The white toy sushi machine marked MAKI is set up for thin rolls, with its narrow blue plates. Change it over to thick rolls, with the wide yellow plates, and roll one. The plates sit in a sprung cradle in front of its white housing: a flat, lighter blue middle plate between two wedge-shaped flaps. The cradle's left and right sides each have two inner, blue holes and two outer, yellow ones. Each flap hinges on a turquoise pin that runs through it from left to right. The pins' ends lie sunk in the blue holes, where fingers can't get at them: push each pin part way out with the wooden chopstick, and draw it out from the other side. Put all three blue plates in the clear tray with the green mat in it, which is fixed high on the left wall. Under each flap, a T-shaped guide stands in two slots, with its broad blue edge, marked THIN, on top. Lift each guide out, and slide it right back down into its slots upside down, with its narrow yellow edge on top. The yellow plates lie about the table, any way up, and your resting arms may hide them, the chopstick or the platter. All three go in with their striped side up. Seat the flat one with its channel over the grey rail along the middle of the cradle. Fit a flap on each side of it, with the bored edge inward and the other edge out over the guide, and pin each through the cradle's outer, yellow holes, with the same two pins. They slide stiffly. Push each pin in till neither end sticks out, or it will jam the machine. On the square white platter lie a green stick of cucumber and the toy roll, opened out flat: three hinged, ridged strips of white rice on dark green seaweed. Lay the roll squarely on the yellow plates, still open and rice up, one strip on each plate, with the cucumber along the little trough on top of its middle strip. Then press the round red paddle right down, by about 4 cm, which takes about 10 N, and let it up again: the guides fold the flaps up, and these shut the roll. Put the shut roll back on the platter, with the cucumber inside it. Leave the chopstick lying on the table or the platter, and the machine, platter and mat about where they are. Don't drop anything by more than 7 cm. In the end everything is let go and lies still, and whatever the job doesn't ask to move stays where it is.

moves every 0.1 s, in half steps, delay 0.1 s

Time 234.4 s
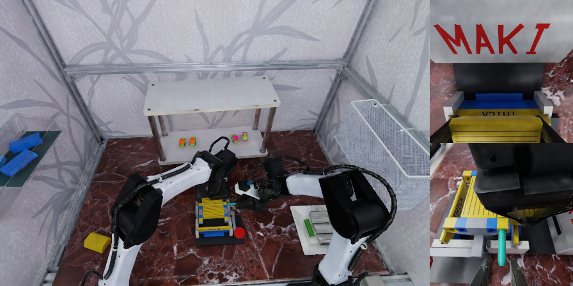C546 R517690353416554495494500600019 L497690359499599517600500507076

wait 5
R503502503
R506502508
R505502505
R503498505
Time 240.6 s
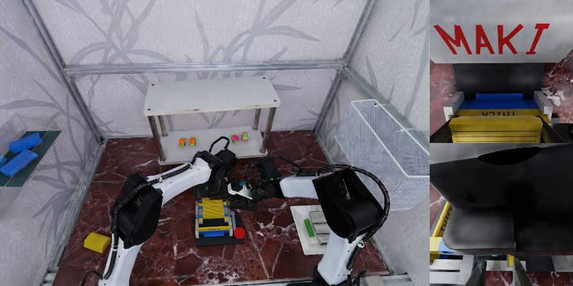C546 R511691354416554497495497600025 L497690359499599517600500507076

R533498492492502500500
R533498494492502500500
R527498490492500500500
R522498487492500498500
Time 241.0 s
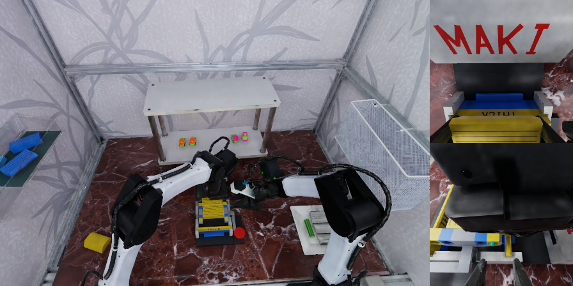C546 R514691355415553498496497600025 L497690359499599517600500507076

R518498486492500498500
R516498486490500498500
R516498487492500498500
R516498487492500498500
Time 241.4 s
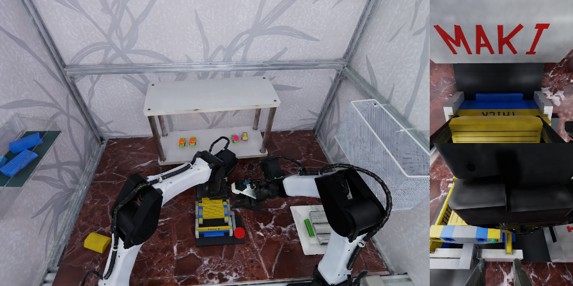C546 R514691355415553498495497600025 L497690359499599517600500507076

R513496489494500500500
R508494492
R504494493
R501496496
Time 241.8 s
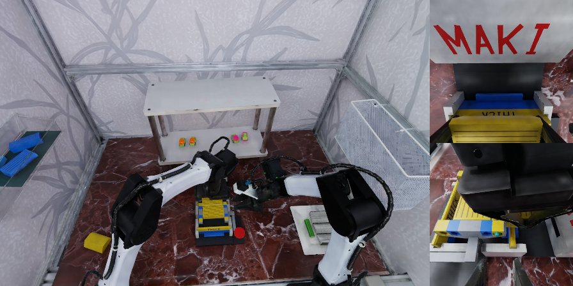C546 R516691354416553496495500600025 L497690359499599517600500507076

hold
hold
hold
hold
L500500500500500500514
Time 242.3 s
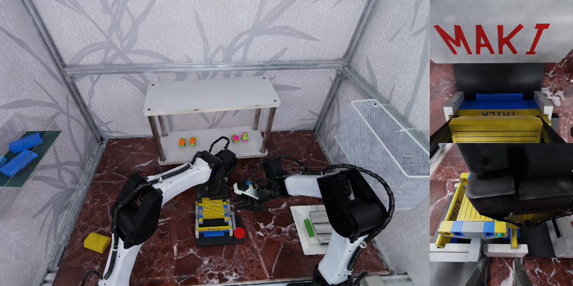C546 R516691353415553496495500600025 L497690359499599517600500507076

L500500500500500500513
L500500502500500500510
L505498505
L506498508
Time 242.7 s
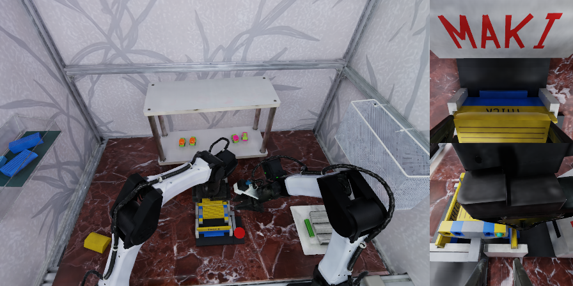C546 R516691353415553496495500600025 L495691358497599515600502507088

L508498508
L506498508
L506498508
L501478502500500498500
L495458495498500501500
L495440497500502500500
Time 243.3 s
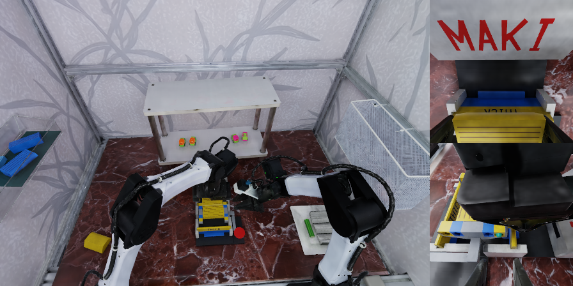C546 R516690353415553496495500600025 L496689359498599516600500507088

L493432496502504500500
L474442489506510500500
L458446487511518499500
R507508498496502483500 L420448474515528500500
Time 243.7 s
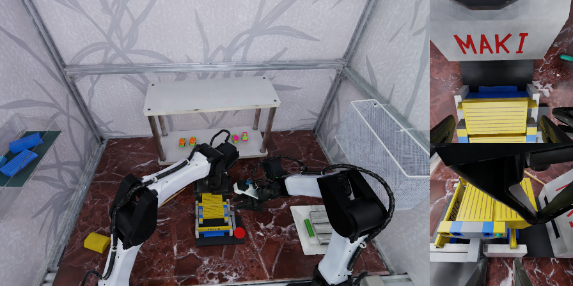C546 R516690353415553496495500600025 L496681359500598518600499504088

R511516499492504465500 L394454471521534499500
R509514504496504451500 L370458459523542500500
R505506512499504446500 L363456455525546500500
R499502510502502445500 L365456453525550498500
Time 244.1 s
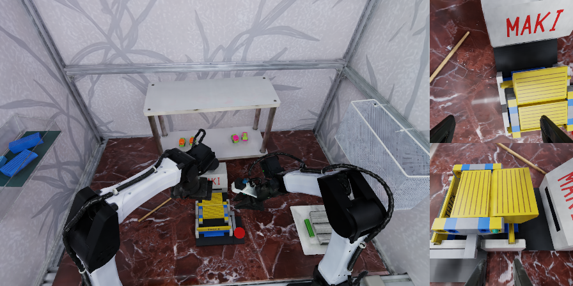C546 R517691354420560496497503600025 L481675353503597523600499493088

R501500513503502447500 L370460452525550498500
R497496514503502455500 L383468456523546498500
R494498515503502466500 L396474461523542498500
R500508506498504475500 L417480469519536497500
